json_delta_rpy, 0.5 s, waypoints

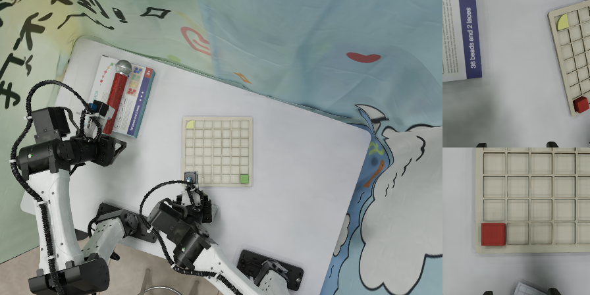R 157 57 100, 43 12 -90, 32 -95 3, 35. L 230 293 172, 31 -33 -89, 0 -94 34, 39. Camera 272 18 1034, 4 1 -100, 31 -95 0

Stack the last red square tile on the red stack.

{"right": {"position": {"x": -0.3, "y": 0.1, "z": 15.0}, "rotation": {"roll": 2.5, "pitch": -0.4, "yaw": -1.0}, "grip": 0.37}, "left": {"position": {"x": -0.2, "y": -0.2, "z": 0.0}, "rotation": {"roll": -0.1, "pitch": 0.0, "yaw": -0.1}}}
